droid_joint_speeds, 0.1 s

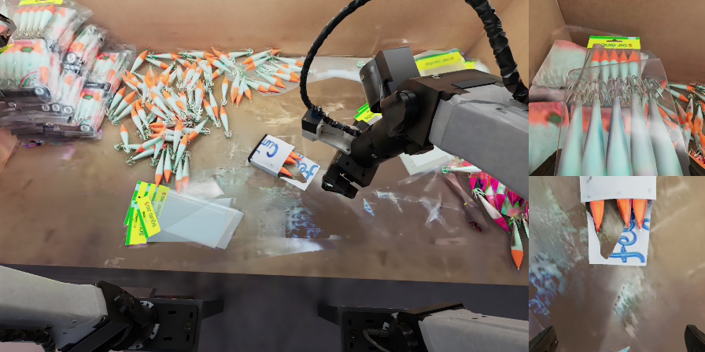R joints 14 88 60 -50 -13 -46, 286 -125 94, 14 26 -95, 87 -49 -1, 93. L joints 37 101 93 -30 22 15, 439 485 271, 81 14 -57, 18 -98 2, 78. Camera 56 -1 549, 42 4 -91, 4 -100 -2

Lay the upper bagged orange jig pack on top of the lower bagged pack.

[0.00, 0.00, 0.00, 0.00, 0.00, 0.00, 0.00, -0.13, 0.56, 0.70, -0.10, -0.09, -0.04, 0.22]
